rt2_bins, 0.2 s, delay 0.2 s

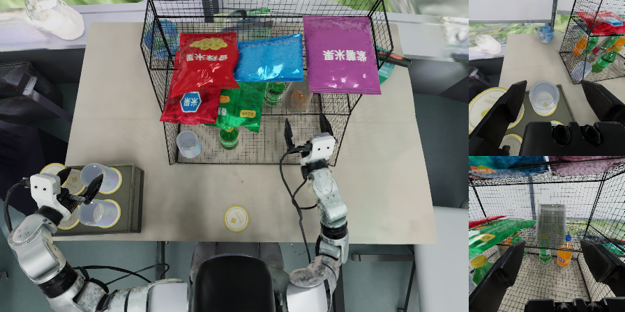R 390 -178 234, 99 15 2, 15 -99 0, 81. L 269 361 225, 85 -25 -47, -24 -97 9, 81. Camera 136 -3 843, 26 0 -96, -3 -100 -1

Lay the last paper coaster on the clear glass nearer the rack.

0 128 128 128 128 128 128 0 125 112 124 127 130 109 0
